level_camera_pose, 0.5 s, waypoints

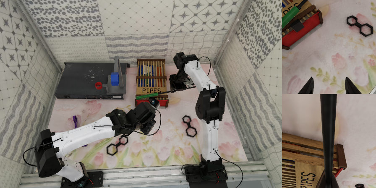R 171 811 575, -22 98 -2, 25 4 -97, 8. L 26 737 352, 41 79 46, 74 0 -67, 46. Camera 928, -2 82 57, 100 2 0
R543703394478598498525504403008 L506684338541579546574500433046

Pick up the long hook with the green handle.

R531698369482598488568504427000
